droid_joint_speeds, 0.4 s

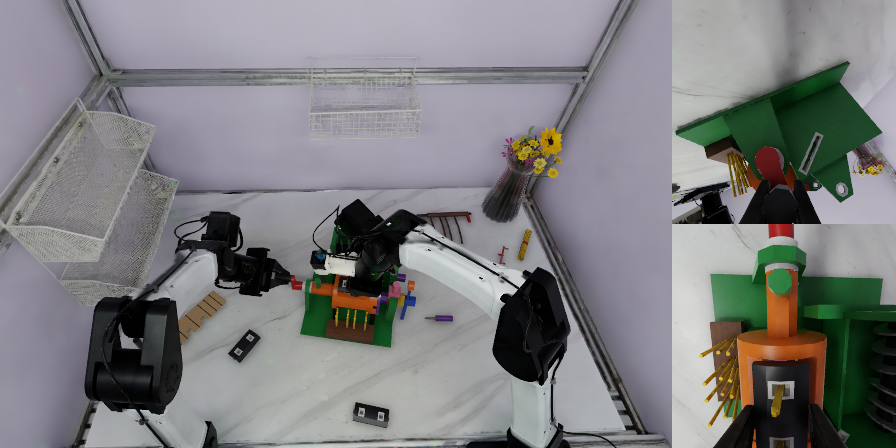R joints 42 113 101 -61 -3 -39, 328 2 136, 17 22 -96, 98 -17 13, 35. L joints -4 97 65 -35 39 -84, 361 167 115, 24 -66 -71, 88 -15 45, 17. Camera -116 60 878, 64 -2 -77, -2 -100 0

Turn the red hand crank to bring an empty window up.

[-0.01, -0.01, -0.09, 0.08, 0.00, -0.01, 1.00, 0.00, 0.00, 0.00, -0.01, 0.00, 0.00, 1.00]
